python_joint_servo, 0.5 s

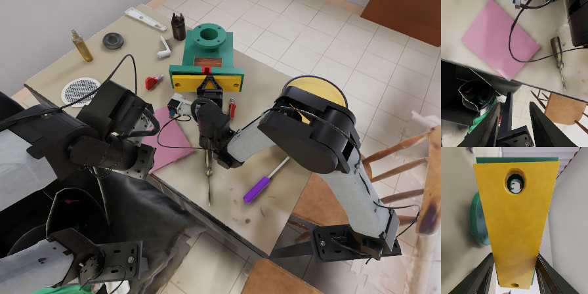R joints 51 138 69 69 54 -90, 438 20 97, 100 -5 0, 0 1 100, 62. L joints -35 64 48 -56 -4 -13, 197 190 124, 29 -12 -95, -36 -93 0, 47. Camera -26 46 605, 46 -7 -89, -8 -100 4
right.servo_j([0.898, 2.415, 1.204, 1.205, 0.950, -1.572])
right.gripper.move(0.062)
left.servo_j([-0.606, 1.126, 0.832, -0.972, -0.070, -0.220])
left.gripper.move(0.047)

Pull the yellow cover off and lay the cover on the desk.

right.servo_j([0.898, 2.417, 1.204, 1.208, 0.950, -1.573])
right.gripper.move(0.022)
left.gripper.move(0.048)
